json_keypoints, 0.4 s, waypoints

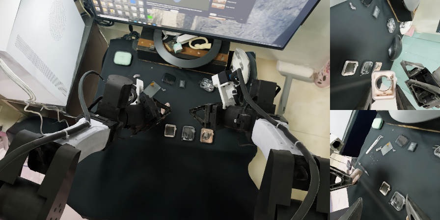R 427 -94 123, 27 73 -63, 42 -68 -61, 59. L 403 6 124, 34 -69 -64, 37 -52 77, 33. Camera 173 -28 949, 28 4 -96, 13 -99 0
{"right": {"points": [394.3, -181.6, 197.8, 410.8, -67.2, 146.8, 443.7, -120.7, 98.7]}, "left": {"points": [362.5, 89.0, 200.6, 412.9, -7.9, 144.3, 393.2, 19.6, 103.9]}}

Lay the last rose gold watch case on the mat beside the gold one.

{"right": {"points": [396.2, -179.6, 199.0, 411.6, -65.4, 146.9, 446.7, -119.6, 99.8]}, "left": {"points": [341.0, 74.5, 190.1, 393.9, 0.0, 108.8, 382.9, 37.0, 81.5]}}
